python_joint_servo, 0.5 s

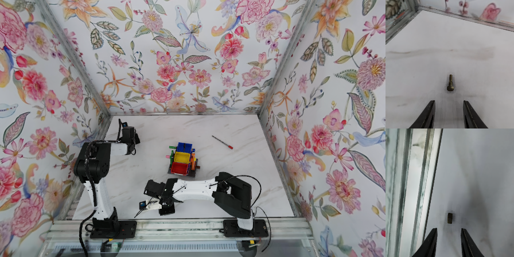R joints 74 108 71 -40 -7 -26, 85 77 48, -6 25 -97, 98 20 0, 31. L joints -3 118 63 16 -20 -16, 512 338 44, 74 31 -60, 38 -92 0, 37. Camera -120 -61 901, 64 0 -77, -1 -100 0
right.servo_j([1.295, 1.881, 1.248, -0.705, -0.120, -0.460])
right.gripper.move(0.031)
left.servo_j([-0.044, 2.065, 1.091, 0.276, -0.344, -0.283])
left.gripper.move(0.037)

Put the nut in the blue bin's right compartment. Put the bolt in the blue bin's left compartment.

right.servo_j([1.307, 1.912, 1.207, -0.625, -0.106, -0.399])
left.servo_j([-0.025, 2.120, 1.125, 0.315, -0.318, -0.255])
